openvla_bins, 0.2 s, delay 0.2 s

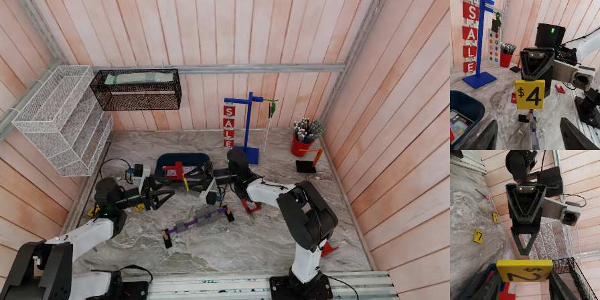R -124 109 775, -99 14 -2, -10 -83 -55, 49. L -189 124 762, 94 -26 24, 34 48 -81, 66. Camera 893, 0 -64 -77

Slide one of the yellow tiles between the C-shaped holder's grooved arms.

128 128 128 128 128 128 122 136 126 129 129 128 128 186
